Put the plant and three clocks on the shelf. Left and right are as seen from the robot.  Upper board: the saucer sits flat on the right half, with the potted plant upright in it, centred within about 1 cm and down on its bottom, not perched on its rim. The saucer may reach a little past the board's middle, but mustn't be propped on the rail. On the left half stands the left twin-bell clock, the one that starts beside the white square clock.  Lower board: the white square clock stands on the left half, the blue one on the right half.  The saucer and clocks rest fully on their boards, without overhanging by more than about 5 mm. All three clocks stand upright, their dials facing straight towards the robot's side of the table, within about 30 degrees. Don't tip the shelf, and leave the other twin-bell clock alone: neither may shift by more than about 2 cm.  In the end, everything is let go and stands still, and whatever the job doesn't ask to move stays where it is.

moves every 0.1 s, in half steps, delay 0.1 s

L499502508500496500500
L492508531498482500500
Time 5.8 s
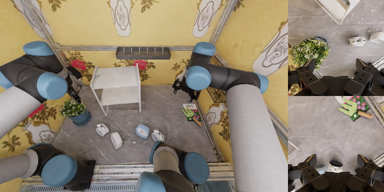C550 R556623351499600501576501434085 L402622349499600501576502435085

L480518564494462499500
L463534598490444499500
L444554622488430498500
L422574635488420498500
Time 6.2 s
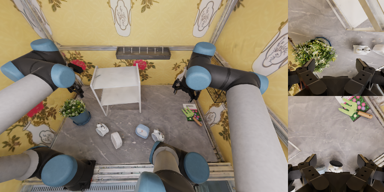C550 R556623351499600501576501434085 L398625361499600498589500455085

L402594637488416500500
L385608626488416500500
L377618609488422500500
L382614586488432498500
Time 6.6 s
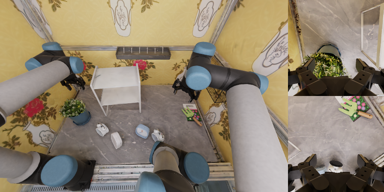C550 R556623351499600501576501434085 L381642385502600491600498505085

L402598560490446499500
L435566534494466499500
L470532512496484499500
L494510503
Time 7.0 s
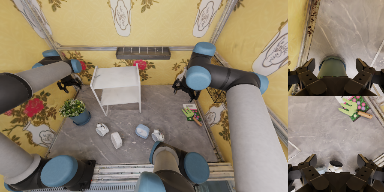C550 R556623351499600501576501434085 L365657396506599487594499535085

L500504500
L500504498
L500504498
L500504498
L500504498
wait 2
L488574464485482492500
L477698394455450476500
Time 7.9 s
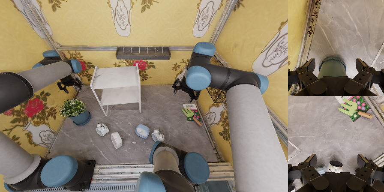C550 R556623351499600501576501434085 L364659395507599485593499537085

L481684401456454478500
L489658400458456479500
L497560457483482492500
L496548465487486494500
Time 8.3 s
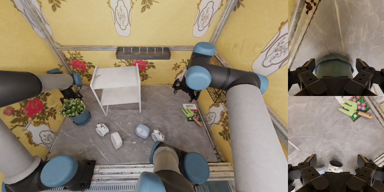C550 R556623351499600501576501434085 L361687379525591467580500559085

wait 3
R496502501500496500500
R485506504500486498500
R469510506498470498500
R449518507497454496500
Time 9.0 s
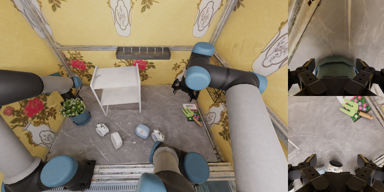C550 R554624352500600501580501440085 L361690377527590465579501562085

R430524509497438496500
R414528509497424494500
R401534503497412492500
R385538497495402489500
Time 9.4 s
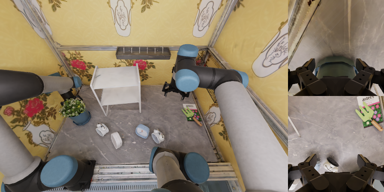C550 R543627354503600500596497473085 L361690377527590465579501562085

R373544488495394489500
R362546478493386489500
R356548463493382489500
R351548449494378487500
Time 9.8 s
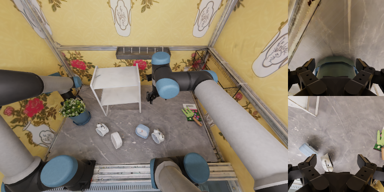C550 R516635351510600502588490547085 L361690377527590465579501562085

R351550434494378485500
R355552421494378483500
R362552410494380483500
R372550399496382483500
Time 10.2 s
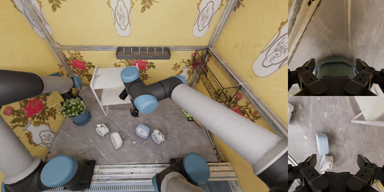C550 R493642340515599507540487591085 L361690377527590465579501562085

R383548392496388483500
R397544388496396483500
R411542390496406485500
R429538396498416486500
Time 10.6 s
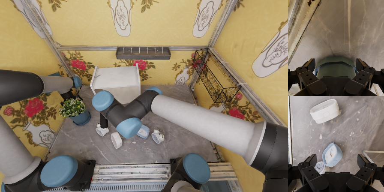C550 R473650321516597516472489595085 L361690377527590465579501562085

R444534406500428488500
R458526420500440488500
R471520440499456492500
R483514461499472494500
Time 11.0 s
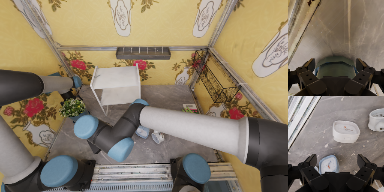C550 R462655304515596523431493572085 L361690377527590465579501562085

R494508483500488498500
R499506494
hold
hold
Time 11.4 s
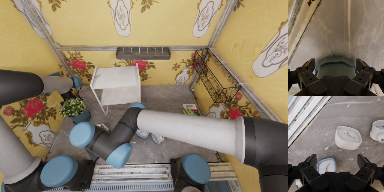C550 R461656302514596524428493569085 L361690377527590465579501562085

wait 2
R489500505500496498500
R457500521502486498500
R407498547502472498500
R358504568504460499500
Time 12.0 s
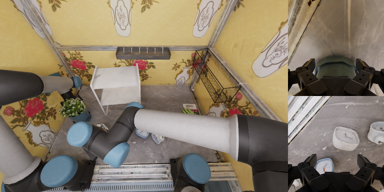C550 R454656305513596526423493563085 L361690377527590465579501562085

R320514586506450497500
R297532591509442495500
R284550593511436493500
R283570587513436492500
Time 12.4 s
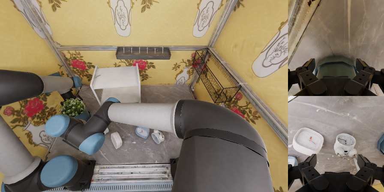C550 R425660319507594532408493538085 L361690377527590465579501562085

R294586578513440490500
R320594566513446490500
R350592551511452491500
R388578536509464493500
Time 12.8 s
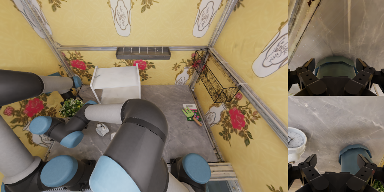C550 R390675333499591541400497502085 L361690377527590465579501562085

R431552521507478495500
R469524508502490498500
R492506501
hold
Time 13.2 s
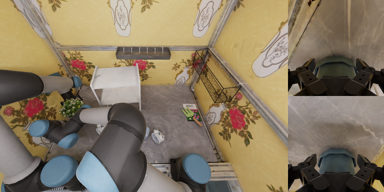C550 R378683336495590543401500489085 L361690377527590465579501562085

hold
hold
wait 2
R499508508500500500485 L506510499500500500485
R498518514500500500485 L510522497500500500485
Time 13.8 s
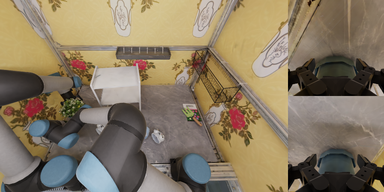C550 R378684336495590543401500488084 L361690377527590465579501562085

R497528520500500500485 L513530496500500500485
R499530520 L513534494
R499528520 L513534492
R500526518 L513534492
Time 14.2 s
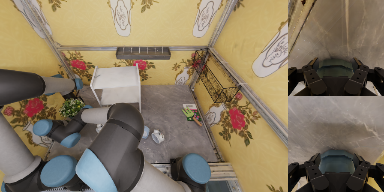C550 R378688339495590543401500488069 L363694377526590466579500561070

R498526516 L509524491
R498524514 L505516493
R498522512 L503510494
R498520512 L503508494
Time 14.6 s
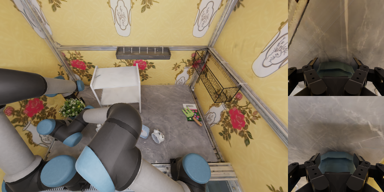C550 R377691342495590543401500488069 L364697377526590466579500561070

R499520510 L503508494
R499518510 L501506496
R499516508
R499516508
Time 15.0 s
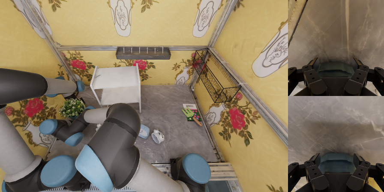C550 R377694343495590543401500488069 L364698376527590465579500562070

R499514508
R499512508
R499510508
R499510508
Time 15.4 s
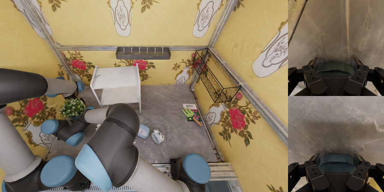C550 R377696344495590543401500488069 L364698376527590465579500562070

R499510506
R499510506
R499508504
R499506506 L502500498
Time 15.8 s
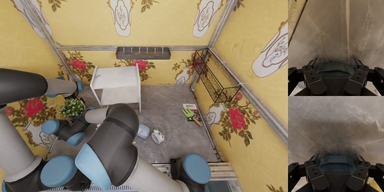C550 R377697344495590543401500488069 L364698376527590465579501562070

R499504508 L502500496
R499504508 L504500497
R499504508 L504498497
R499504508 L504496499
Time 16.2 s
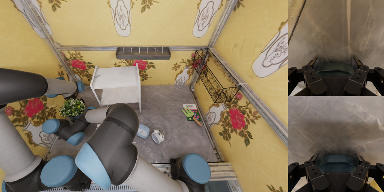C550 R377697345495590543401500488069 L365698376527590465579501562070

R499504508 L504496497
R499504508 L504496497
R499504508 L505496495
R501504510 L507494495
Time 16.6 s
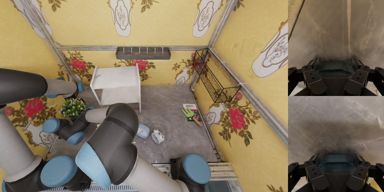C550 R377697346495590543401500488069 L365698375527590465579500562070

R501502510 L507494495
R501502510 L507496495
R499502508 L507498493
R499502508 L507498495
R499502508 L507496495
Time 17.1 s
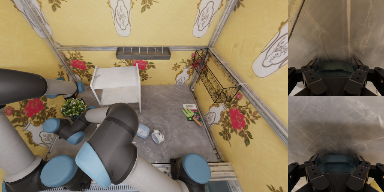C550 R377698346495590543401500488069 L365698375526590466579500562070

R499502508 L507496495
R499502508 L507496495
R499502508 L507496495
R499502508 L507496495
R511470495500496500500 L513464477498494498500
R521438480500490500500 L519432462498488498500
R537412462502482500500 L528410441500482498500
R544412453502478502500 L533414436500480500500
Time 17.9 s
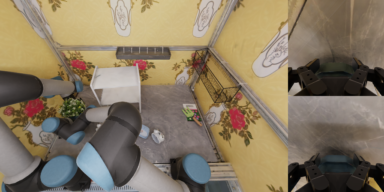C550 R380690343493590543401501483069 L367689370529590467575500566070

R551412452502478502500 L537414432500478500500
R550408454500480502500 L538412436498480500500
R552406458500482500500 L542410443498482500500
R553404461500484502500 L545410447498484500500
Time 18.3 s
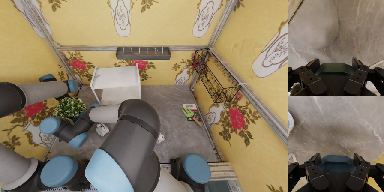C550 R389677335488590542404501472069 L372676361532590471567500574070

R555404467502484502500 L549408452500484498500
R554404469502486502500 L548408456500486498500
R556404473502488500500 L551406462500488498500
R556404475500490500500 L553406466498490500500
